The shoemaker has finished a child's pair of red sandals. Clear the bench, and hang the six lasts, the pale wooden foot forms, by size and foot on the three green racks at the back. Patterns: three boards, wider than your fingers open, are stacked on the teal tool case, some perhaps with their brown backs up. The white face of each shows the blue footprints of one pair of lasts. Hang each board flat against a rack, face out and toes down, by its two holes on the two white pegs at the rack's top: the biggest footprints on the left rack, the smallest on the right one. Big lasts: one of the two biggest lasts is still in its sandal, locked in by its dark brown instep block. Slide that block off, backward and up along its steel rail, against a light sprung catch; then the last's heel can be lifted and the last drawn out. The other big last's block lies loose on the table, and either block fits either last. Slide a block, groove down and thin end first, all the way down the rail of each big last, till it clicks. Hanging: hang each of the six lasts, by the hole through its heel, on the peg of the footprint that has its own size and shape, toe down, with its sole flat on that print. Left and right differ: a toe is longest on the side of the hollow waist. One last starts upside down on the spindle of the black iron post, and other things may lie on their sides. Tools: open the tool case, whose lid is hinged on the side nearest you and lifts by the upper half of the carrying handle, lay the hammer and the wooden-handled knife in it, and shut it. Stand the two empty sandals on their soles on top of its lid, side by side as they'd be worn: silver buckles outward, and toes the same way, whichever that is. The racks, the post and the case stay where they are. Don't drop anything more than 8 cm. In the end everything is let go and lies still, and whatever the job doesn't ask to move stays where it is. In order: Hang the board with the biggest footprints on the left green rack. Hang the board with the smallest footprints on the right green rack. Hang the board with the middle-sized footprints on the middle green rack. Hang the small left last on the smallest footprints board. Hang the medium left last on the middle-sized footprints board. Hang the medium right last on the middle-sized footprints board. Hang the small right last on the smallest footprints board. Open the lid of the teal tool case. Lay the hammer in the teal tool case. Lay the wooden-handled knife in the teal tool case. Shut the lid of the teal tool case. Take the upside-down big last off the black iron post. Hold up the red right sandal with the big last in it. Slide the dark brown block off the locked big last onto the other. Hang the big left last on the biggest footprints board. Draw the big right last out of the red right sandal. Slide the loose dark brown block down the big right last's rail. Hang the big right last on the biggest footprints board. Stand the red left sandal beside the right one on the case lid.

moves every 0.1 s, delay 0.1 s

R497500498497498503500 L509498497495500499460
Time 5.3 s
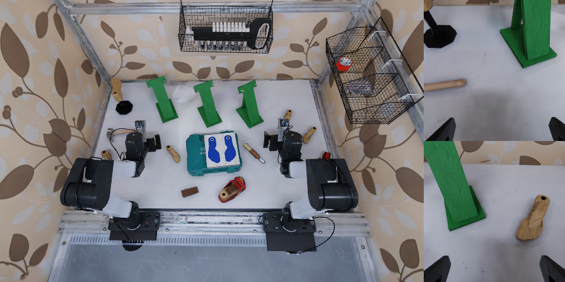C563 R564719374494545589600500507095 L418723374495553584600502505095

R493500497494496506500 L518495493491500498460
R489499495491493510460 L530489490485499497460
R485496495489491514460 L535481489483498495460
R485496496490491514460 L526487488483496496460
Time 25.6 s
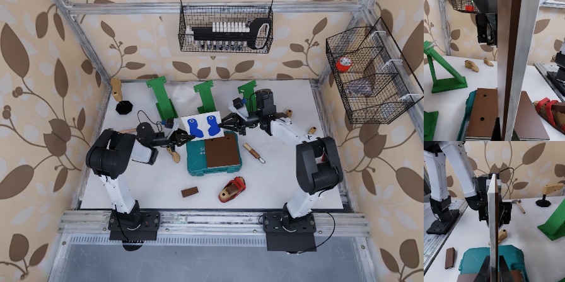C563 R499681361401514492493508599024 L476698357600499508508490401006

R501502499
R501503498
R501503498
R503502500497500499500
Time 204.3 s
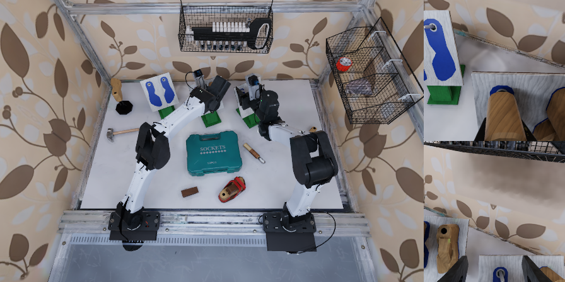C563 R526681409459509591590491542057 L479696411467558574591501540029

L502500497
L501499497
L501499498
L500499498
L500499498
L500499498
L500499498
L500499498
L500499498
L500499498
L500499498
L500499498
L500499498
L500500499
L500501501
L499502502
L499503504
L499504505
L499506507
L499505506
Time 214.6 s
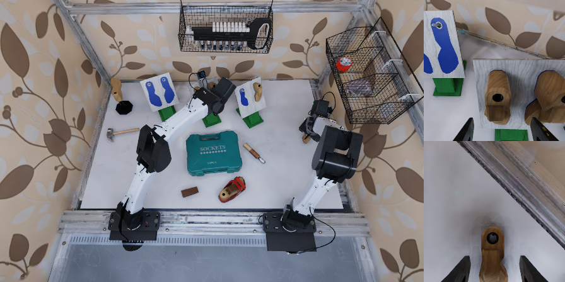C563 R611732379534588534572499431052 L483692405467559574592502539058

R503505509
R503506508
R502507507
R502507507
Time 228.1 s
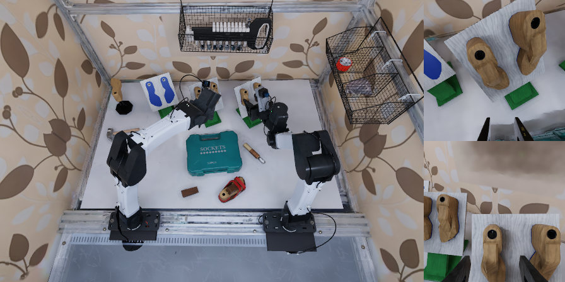C563 R534694403453512587588499548052 L483695391501570571597517482024

R500503497 L511498487498531500500
R500503497 L512499488498531499500
R500504497 L512500488498531498500
R500503498 L512502487499531498500
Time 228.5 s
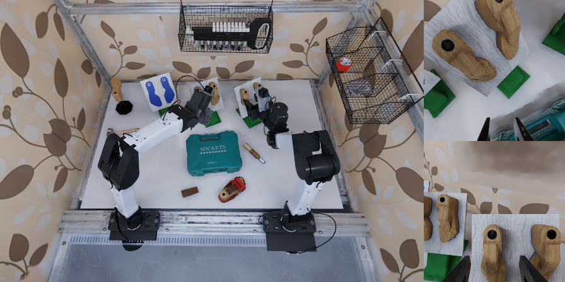C563 R534694403453512587588499548052 L484700387517575564588518456024

R500503498 L512504486499532497500
R500502498 L513505486499532497500
R500502499 L513506486498532496500
L513507486498532496500
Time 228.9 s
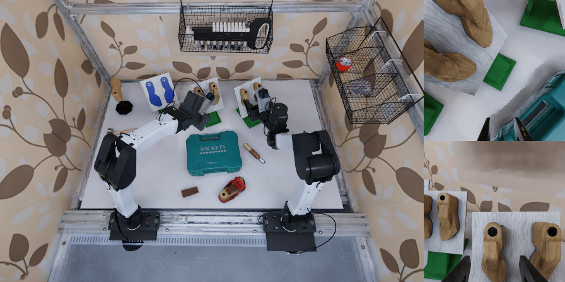C563 R534695402453512587588500548052 L485705384532580552573514433024

L512512485498532496500
L512519484497532496500
L511526483495533497500
L511532483494533498500
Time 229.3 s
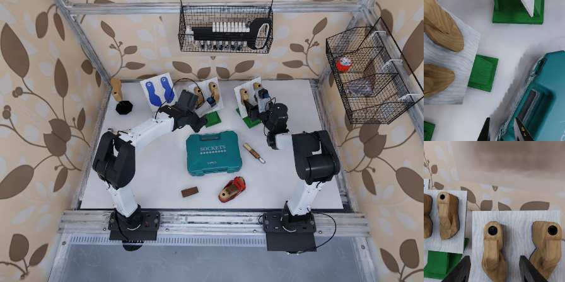C563 R534695402453512587588500548052 L486709381546580538552511415024

L510532482494532498500
L510525484494529497500
L510514488497524496500
L509508490498521495500
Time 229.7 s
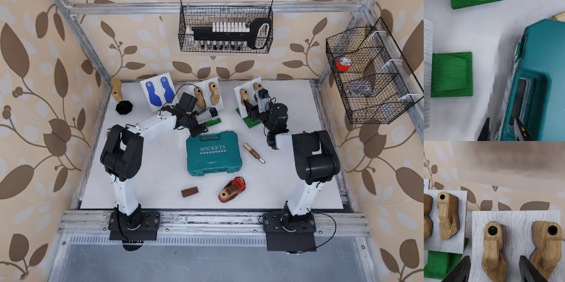C563 R534695402453512587588500548052 L487720377551584519529504404024

L508507490497519496500
L507507492497517496500
L507507493497512497500
L507506493498509497500
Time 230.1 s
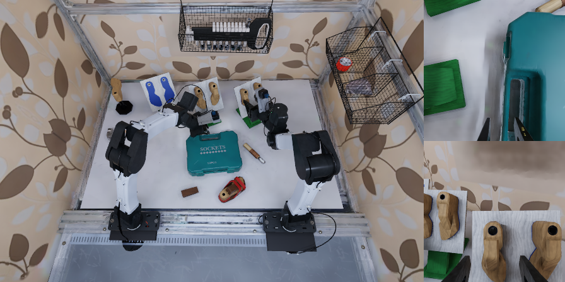C563 R534695402453512587588500548052 L489723376554583511515503401024

L508505494498506496500
L510505496498505496500
L510504496498504496500
L509501497499503496500
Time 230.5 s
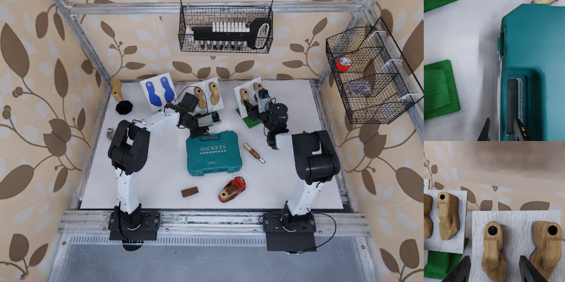C563 R534695402453512587588500548052 L489725376554584508513501401024

L508498498500503496500
L508497498500503495500
L508497498500503495500
L508497498500503495500
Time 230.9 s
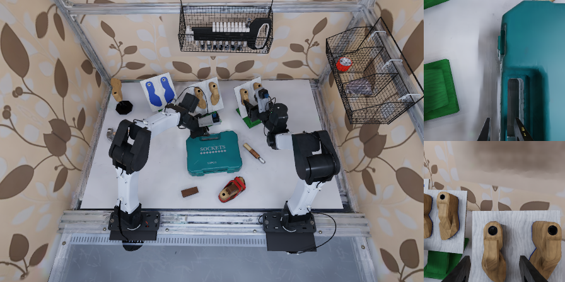C563 R534695402453512587588500548052 L489725376554584508513501401024

L506498498500503496500
L504499498500502498500
L503500498
L501501498
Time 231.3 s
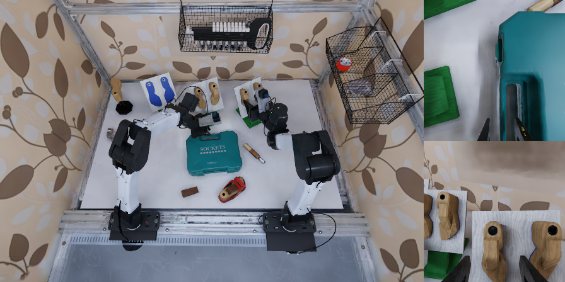C563 R534695402453512587588500548052 L491725376557582507511501401024

hold
hold
L499502499
L499502499
L499502500
L499502499
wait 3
L500506499499499501500
L501511499498498502500
L502515498498498502500
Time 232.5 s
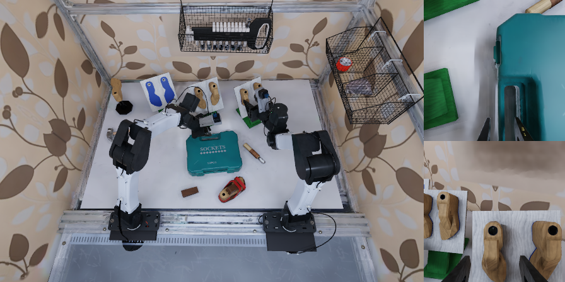C563 R534695402453512587588500548052 L491725375557582506510501401024

L502517498498498502500
L500512500499498502500
L501509501
L502508502
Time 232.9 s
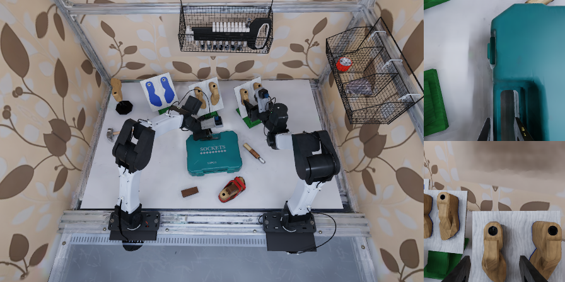C563 R534695403453512587588500548052 L492729374556583505510499400024

L502508501
L503504502500498500500
L503498503501499499500
L502497503
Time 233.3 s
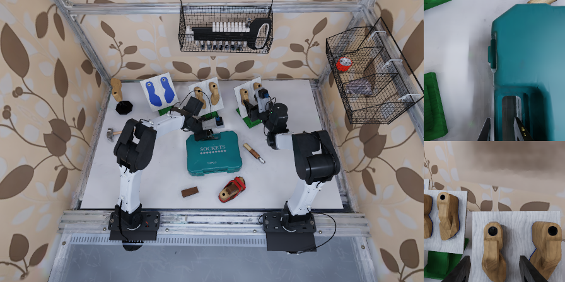C563 R534695403453512587588500548052 L494730375557582506509500400024

L502497502
L501498502
L501498502
L501498502
L501498502
L501498502
L501498502
L501498502
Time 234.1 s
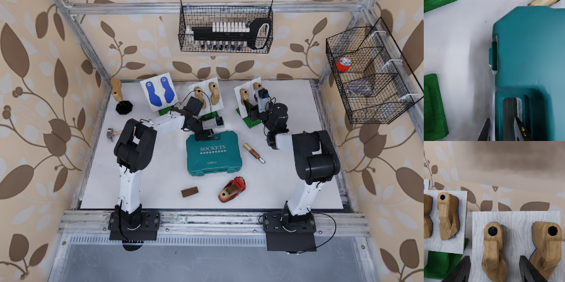C563 R534695403453512587588500548052 L494730375557582506510500400024

L501498502
L501498502
L501498502
L501498502
hold
